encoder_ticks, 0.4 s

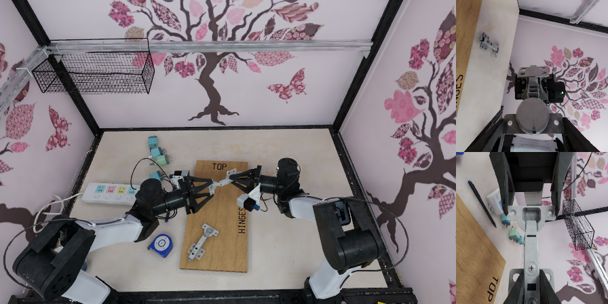R joints 13 96 40 44 -61 -87, 343 -72 178, 25 96 -10, 24 3 97, 16. L joints -31 90 33 51 37 -98, 303 8 185, 38 -92 -8, 21 0 98, 62. Camera -118 -52 883, 63 0 -77, -2 -100 -1
2194,3142,2508,2550,1349,1054,16,1700,3068,2427,2627,2468,933,62

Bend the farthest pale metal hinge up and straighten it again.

2199,3188,2577,2636,1195,1094,0,1717,3111,2472,2725,2647,882,21
